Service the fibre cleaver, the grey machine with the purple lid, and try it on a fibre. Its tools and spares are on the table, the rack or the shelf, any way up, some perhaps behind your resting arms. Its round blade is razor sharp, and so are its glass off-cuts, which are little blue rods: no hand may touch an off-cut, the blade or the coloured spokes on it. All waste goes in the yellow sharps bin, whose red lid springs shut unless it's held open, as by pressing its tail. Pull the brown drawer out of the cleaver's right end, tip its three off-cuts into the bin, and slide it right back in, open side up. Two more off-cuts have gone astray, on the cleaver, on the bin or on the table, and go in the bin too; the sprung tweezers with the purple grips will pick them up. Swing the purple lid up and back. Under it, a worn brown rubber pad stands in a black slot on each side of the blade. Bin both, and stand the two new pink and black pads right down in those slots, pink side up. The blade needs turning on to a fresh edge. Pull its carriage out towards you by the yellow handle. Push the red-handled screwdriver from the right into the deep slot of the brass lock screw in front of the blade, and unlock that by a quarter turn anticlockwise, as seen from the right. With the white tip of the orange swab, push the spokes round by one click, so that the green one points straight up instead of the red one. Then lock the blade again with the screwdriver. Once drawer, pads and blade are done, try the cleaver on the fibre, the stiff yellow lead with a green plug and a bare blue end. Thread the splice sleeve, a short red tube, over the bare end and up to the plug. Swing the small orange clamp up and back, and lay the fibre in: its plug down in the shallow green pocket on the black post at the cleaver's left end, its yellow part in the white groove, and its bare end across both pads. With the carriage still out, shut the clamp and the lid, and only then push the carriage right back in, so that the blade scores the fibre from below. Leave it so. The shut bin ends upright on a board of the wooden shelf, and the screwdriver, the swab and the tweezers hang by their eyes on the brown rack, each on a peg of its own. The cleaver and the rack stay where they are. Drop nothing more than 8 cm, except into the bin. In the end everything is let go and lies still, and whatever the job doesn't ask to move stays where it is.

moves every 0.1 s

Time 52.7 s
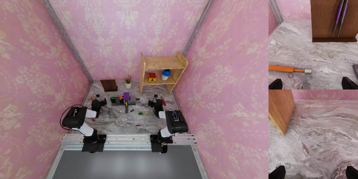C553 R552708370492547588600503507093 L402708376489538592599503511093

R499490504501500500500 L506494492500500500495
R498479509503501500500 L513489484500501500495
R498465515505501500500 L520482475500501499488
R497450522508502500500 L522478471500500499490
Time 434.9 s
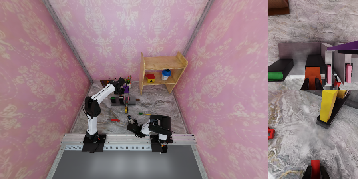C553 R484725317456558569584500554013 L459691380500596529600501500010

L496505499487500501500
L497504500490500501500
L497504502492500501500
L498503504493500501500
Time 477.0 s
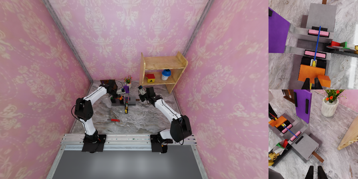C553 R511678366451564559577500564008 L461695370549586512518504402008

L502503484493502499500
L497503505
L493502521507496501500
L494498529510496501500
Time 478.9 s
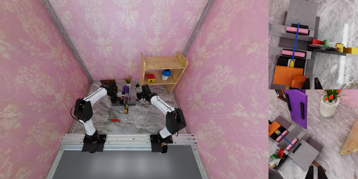C553 R504681375455567559581502559008 L461697364549587504516496401009

R482486535504511501500 L497494493
R483487536504510501500 L496486490502499501500
R483490537503509501500 L494478487
R478491542503509501500 L492471484500499502500
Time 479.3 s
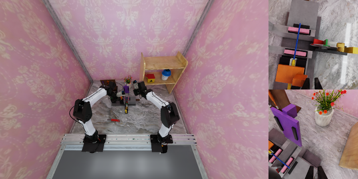C553 R498680386460565564585502552008 L460695364548587508516500401009

R482493531502507500500 L493472483
R486495530501504500500 L490475472498503506500
R488495533501502499500 L486482459495506510500
R487495541501500499500 L483486450494509514500
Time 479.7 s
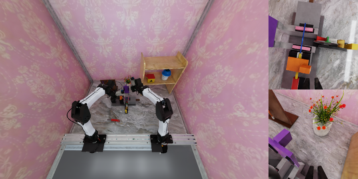C553 R492679398461564566587502550008 L458689363544589512516506401009

R485499537501496499500 L484493441493510515513
R484503530500492498500 L484501435492510515512
R483504526499489498500 L481510430491509516507
R487502517499490498500 L482513441490506513500
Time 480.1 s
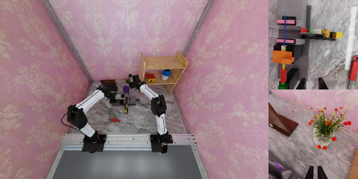C553 R486679409457563565584501554008 L455688352533594511507509401021

R484505505499490498500 L481515442490505513509
R482508494499490498500 L481516442491505513509
R478508493500489498500 L481517437491506514505
R483505495500492499500 L481518437492506514508
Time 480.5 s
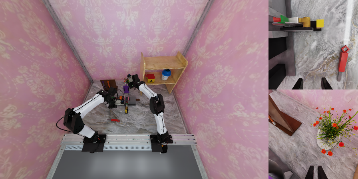C553 R484682409453564560580502560008 L452693341522597508500508400031

R485501496501494499500 L480520439492506514508
R490498497501496499500 L478523439492505515505
R493496499501497499500 L478525443492505514507
R494496499 L479525450493503513507
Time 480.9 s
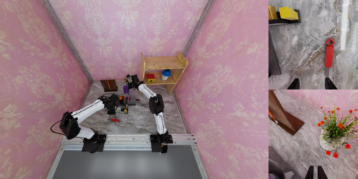C553 R482682409452565559578501562008 L449700328510599505492506401042

R494497499 L480523457493502512500
R495500498 L482519462494501510500
R496502498 L483514467494501508500
R498502499 L485513473494500506500
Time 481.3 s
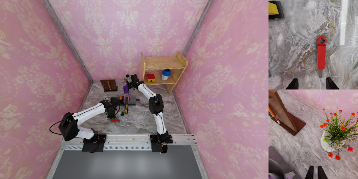C553 R480682408451565559577501564008 L447705323504600505489506401044

L486512478494500505500
L488513479494500504500
L488513479493500504500
L488514478492500504500
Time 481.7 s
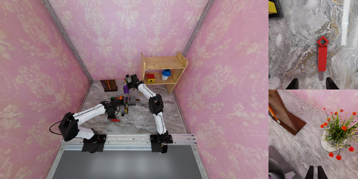C553 R480682408451565558577500564008 L447708323504600507489508401044

L488514478492500504500
L488516478492500505500
L487514477491500505500
L487510477491500505500
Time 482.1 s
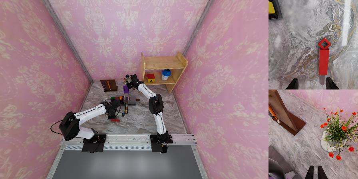C553 R480682408451565558577500564008 L448710324504600508489508401044

L487507477491500505500
L486507476491500505500
L486507476491500505500
L486506476491500505500
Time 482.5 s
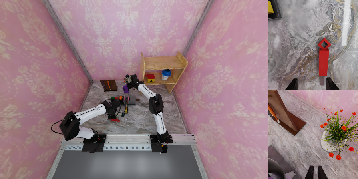C553 R480682408451565558577500564008 L447711323503600507489507401044

L487505477492500504500
L490502481493500503500
L493499487495500502500
L497497493
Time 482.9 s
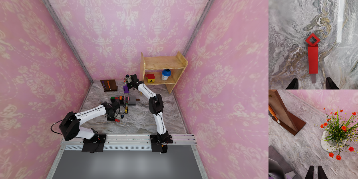C553 R480682408451565558577500564008 L444712318500600501489501401044

L499498496
L501498499
hold
L501499502
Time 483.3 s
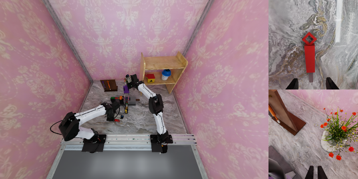C553 R480682408451565558577500564008 L444712317499600500489499401044

L501500502
L501500502
L501500502
L501500502
L501499502
L501499502
L501500502
R501496490499501499500 L504507504502500498500
R502493480497501497500 L506515507503500498500
R503490469495501496500 L506524506502500498495
R503486459494501496500 L503531503500500500495
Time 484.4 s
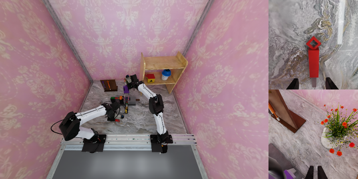C553 R481682406454568557578500563008 L445715319502600502489502401041

R500485452495501496500 L501530501
R497488450495500497500 L500525501
R496496450495499497500 L500520500500500500500
R495502451495499498500 L498519498499500501500
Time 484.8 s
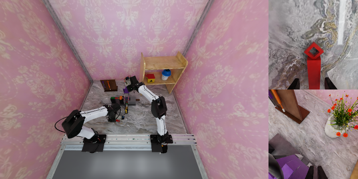C553 R482681394458572555578499562008 L446721319501600502489502401040

R495508452494499498500 L498515497
R495511454494499497500 L497511497
R495515458494499497500 L498508498
R496519459494499497500 L497507497
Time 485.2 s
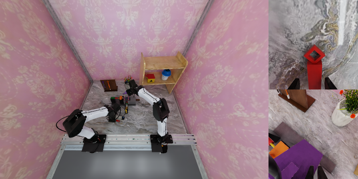C553 R482686382461577550578499563007 L446723319502600502489502401040

R496513469496499499500 L497507497
R498514476496500498500 L496507496
R501512483497501498500 L496506497
R503514483497501497500 L498504498
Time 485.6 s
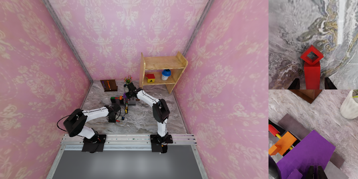C553 R480691376461580546577500564007 L445724318500600501489501401040

R503513483497500497500
R503513485497500497500
R503511487497501497500
R504512488497501497500
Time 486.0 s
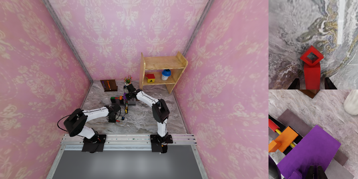C553 R480693374462581545577501564007 L445725318500600500489501401040

R504514488496500496500
R504514488496500496500
R504516489496500496500
R504519489495500495500
R503521489494500495500
R504521489494500495500
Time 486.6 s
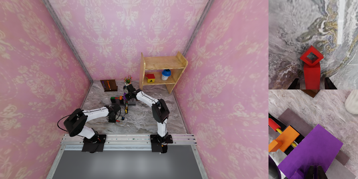C553 R479694374462582544577501564007 L445725318500600500489500401040

R504520489495500495500
R504517490495501495500
R504516490496501495500
R504516490496501496500
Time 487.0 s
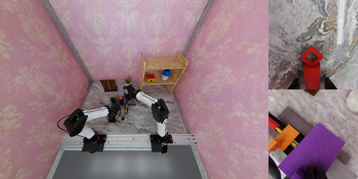C553 R479695373463582543577501564007 L445725318500600500489500401040

R504516491496500496500
R505515492496500496500
R505514493496500496500
R504510495497500497500
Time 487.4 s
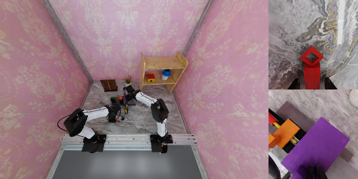C553 R480698372465584541577501564007 L445725318500600500489500401040

R503505497
hold
hold
hold
hold
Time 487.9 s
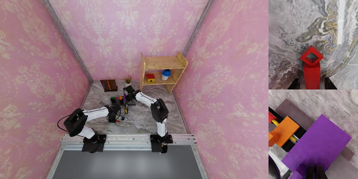C553 R480698371466585540577501564007 L445725318500600500489500401040

R503488497498500499500 L499500500500500500471
R506475494497500497500 L499500500500500500471
R492468492497496497500 L500499500500500500484
R475462495499492499500 L500499500500501500492
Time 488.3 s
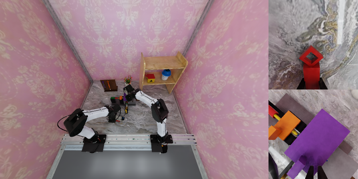C553 R480695369468588536576501565007 L445725318500600500489500401019

R471468498502491502500 L500499500500501500492
R465482497501489501500 L500500500500500500492
R465492496500488500500
R463492500501488501500
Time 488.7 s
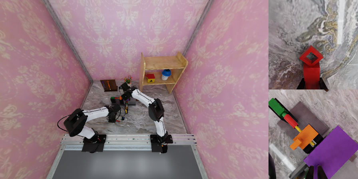C553 R470691369467588533570500571007 L445725318500600500489500401019

R464492499502489503500
R469492500502491504500
R472492503503492505500
R476491504503493505500
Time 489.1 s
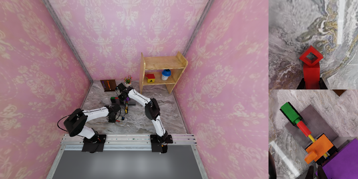C553 R463693368465589530565500576007 L445725318500600500489500401019

R482493504503495505500
R486493505504496505500
R487494506504497506500
R487495506504497506500
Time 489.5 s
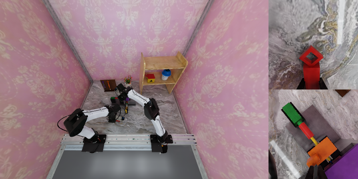C553 R462695368465589529564500577007 L445725318500600500489500401019

R489498504503498505500
R490499504503498505500
R490502503502498504500
R490502503502498504500
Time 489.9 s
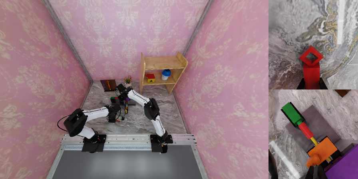C553 R462695368464588530564500577007 L445725318500600500489500401019

R490502503502497504500
R490501503502497504500
R490501503502498504500
R490501503502498504500
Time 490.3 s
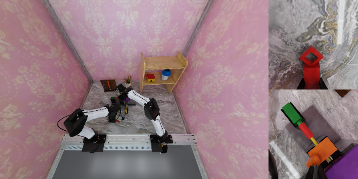C553 R462695368464588530564500577007 L445725318500600500489500401019

R490501503502497504500
R490501503502497504500
R490501503502498504500
R490502503502498504500
R490501503502498503500
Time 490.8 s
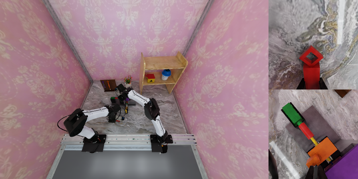C553 R462695368464588530564500577007 L445725318500600500489500401020

R490501503501497503500
R490501503501498503500
R490501503501498503500
R498501505502498503500 L499485499
R505500506502499504500 L498470498500501500490
R508500507502499504500 L499463499
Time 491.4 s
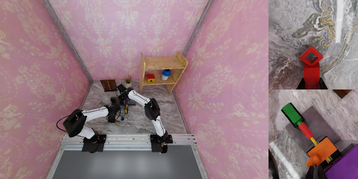C553 R462695368463587531564499577007 L444722317499600499489499401020

R509500505500499502500 L495455503502500497490
R507497502 L487455502501498496490
R503491501501498503500 L481459499500497496490
R502475501502499504500 L469459507503493493490
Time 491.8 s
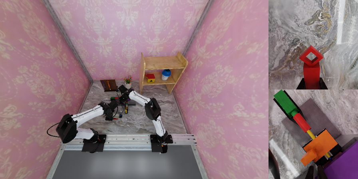C553 R465699367465589529564500577007 L441710319504600502493502400020

R504459502503501505500 L459460514507489490490
R509454495504506505500 L456465518508487490490
R514450490506511506500 L461470518508489491490
R516449487509515507500 L468475517507492492490
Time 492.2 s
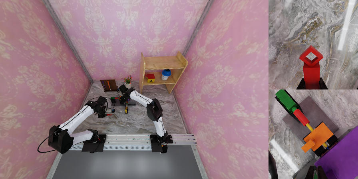C553 R469694364467589530568500573007 L426701325511599510512509401020

R510457492508512507500 L481481513506496493490
R509467490508513507508 L483478517507495493490
R512476488508516508508 L482476522509493491490
R516480486508516507505 L481475525509491491490
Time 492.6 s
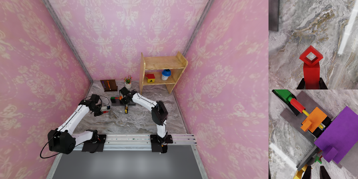C553 R475692356473589536576498564014 L418696329515598516524512404020

R511476483510518509505 L483473530511489490490
R506473484511519511505 L488470534512489489490
R502474490510516510500 L493475529510491490490
R499478488510518510500 L497475532511489489490
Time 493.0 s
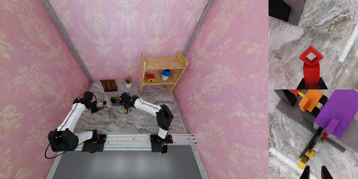C553 R479692348478588543585496553019 L413691336520595524537515408019

R497481486510520510500 L501475536513487488490
R498486478510524510507 L505473543515482486490
R496487477511527510507 L508470549517480485490
R496488479512530511508 L512470551517479484490
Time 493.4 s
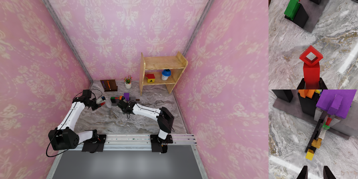C553 R478695337485585551593494537026 L413687345525591535553517417019

R497491480512532510505 L515469553517478484490
R499502482511533509511 L518469553518478484490
R500515484510533507509 L520468554519477484490
R501512494508525506505 L513472543516482488490
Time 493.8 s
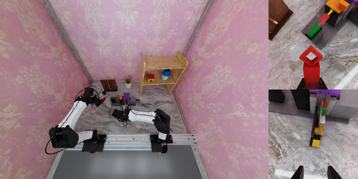C553 R476700328497581559599495512037 L419683356528583548570517431019

R502511510507518505500 L512474543516481488490
R501508524506511506500 L512475545516480488490
R499505524506507505500 L517476550517478487490
R499503519505505504500 L518477552517476486490
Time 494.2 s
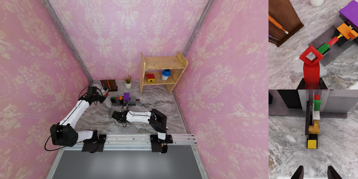C553 R477705330502579561600497501037 L425680365527576560582514445019

R496495513505503504500 L516478551518474485490
R495491510505502504500 L514478550519473485490
R496491509504502503500 L513478549520473484490
R497491509504502502500 L513477550520473484490
